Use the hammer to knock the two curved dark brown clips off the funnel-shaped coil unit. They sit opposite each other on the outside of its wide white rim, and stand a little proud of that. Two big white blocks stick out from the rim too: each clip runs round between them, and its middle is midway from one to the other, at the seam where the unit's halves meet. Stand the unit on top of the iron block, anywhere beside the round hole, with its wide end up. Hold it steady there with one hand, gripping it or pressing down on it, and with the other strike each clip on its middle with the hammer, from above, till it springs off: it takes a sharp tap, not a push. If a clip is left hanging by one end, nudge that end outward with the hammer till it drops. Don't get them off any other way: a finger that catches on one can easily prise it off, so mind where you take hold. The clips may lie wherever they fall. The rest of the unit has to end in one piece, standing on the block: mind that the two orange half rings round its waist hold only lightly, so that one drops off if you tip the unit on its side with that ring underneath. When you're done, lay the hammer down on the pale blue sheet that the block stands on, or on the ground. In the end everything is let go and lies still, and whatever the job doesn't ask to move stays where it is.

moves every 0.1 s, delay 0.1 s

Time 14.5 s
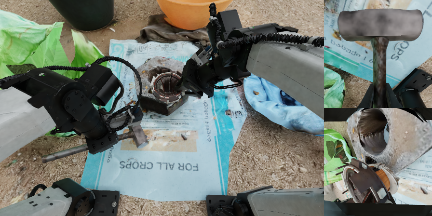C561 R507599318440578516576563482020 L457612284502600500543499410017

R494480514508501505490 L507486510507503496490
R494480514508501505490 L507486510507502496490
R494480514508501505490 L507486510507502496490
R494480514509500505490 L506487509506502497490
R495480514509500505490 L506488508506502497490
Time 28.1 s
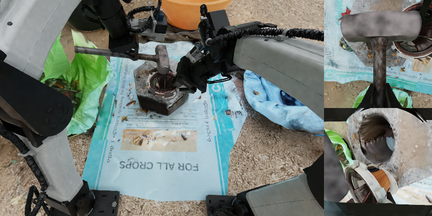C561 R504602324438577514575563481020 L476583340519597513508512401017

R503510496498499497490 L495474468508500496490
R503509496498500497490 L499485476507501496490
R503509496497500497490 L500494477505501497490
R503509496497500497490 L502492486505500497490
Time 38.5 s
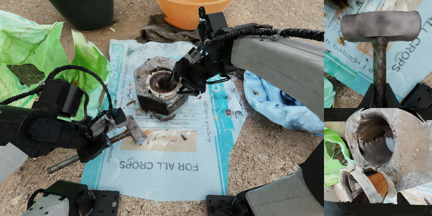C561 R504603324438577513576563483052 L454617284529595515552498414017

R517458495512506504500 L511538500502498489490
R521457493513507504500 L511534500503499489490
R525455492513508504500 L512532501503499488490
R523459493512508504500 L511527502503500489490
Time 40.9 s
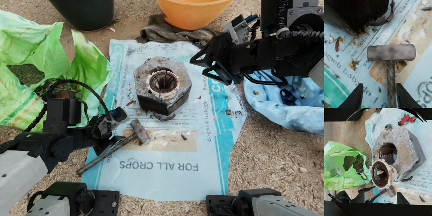C561 R520577322439565545570571491052 L459624296547579539553509416049

R500498500 L489514467482497506500
R500498500 L488519467481496507500
L488522468481496507500
L488520471482496507500
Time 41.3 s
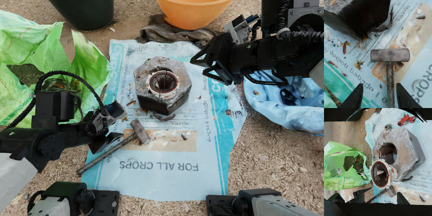C561 R520577322439565545569572491052 L459617296547579540554510416049

L488520473483496507500
L488523472483496507500
L488525472483496507500
L488525473483496507500
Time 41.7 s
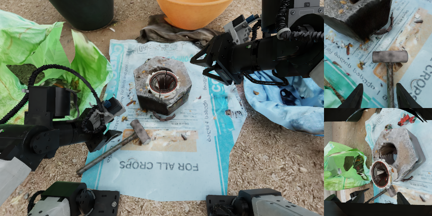C561 R520576321439565545569572491052 L459613296547578541554511417049

L488525474484496507500
L488526475484496507500
L488529474483496507500
L488531474483496507500
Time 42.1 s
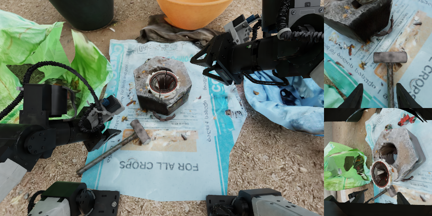C561 R520576321439565545569572491052 L459610296547578541554512417049

L488532474483496507500
L488533475483496507500
L488533475483496507500
L488533475483496507500
L488533475483496507500
L488533475483496507500
L488533475483496507500
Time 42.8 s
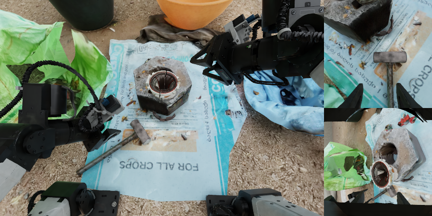C561 R520576321439565545569572491052 L459610296547578541555511417049

L489531476484497506500
L492527479486498505500
L495521483490499503500
L497515487493499502500
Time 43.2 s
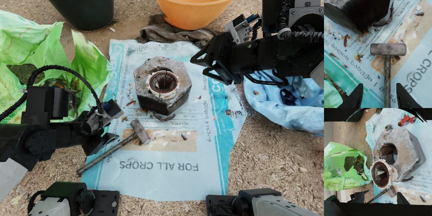C561 R520576322439565546569572491052 L457614293542583536556507418049

L498514488493500501500
L498514488493500501500
L498514488494500501500
L499513488494500501500
L499513488494500501500
L499513489494500501500
L498513489494500501500
L499513489494500501500
L499513489494500501500
L499513489494500501500
L499512489494500501500
L499512489494500501500
L499512489494500501500
L499512489494500501500
L499512489494500501500
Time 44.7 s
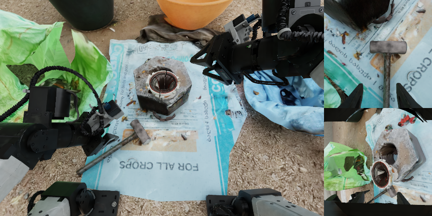C561 R520576322439565546569572491052 L456615293541584535557506418049

L499511490495500501500
L499510491496500501500
L499510491496501501500
L499509492496501500500
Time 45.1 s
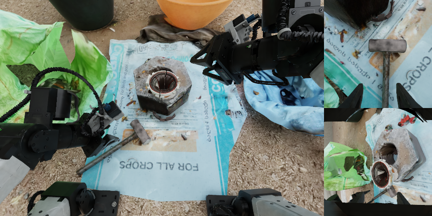C561 R520576322439565546569572491052 L456616292541585534557505418049

L499508492496501500500
L500508492496501500500
L500508492496501500500
L500508493496501500500
L500508492496501500500
L500508493496501500500
L500507493497501500500
L500507493497501500500
L500507493497501500500
L500507493497501500500
L500507493497501500500
L500506493497501500500
L501504495
L501502497
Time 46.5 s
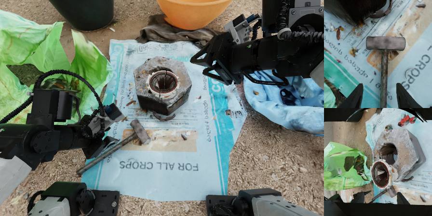C561 R520576322439565546569572491052 L456618291540586532558503418049

L501501498
L501501499
hold
hold
hold
L501501499
L501501499
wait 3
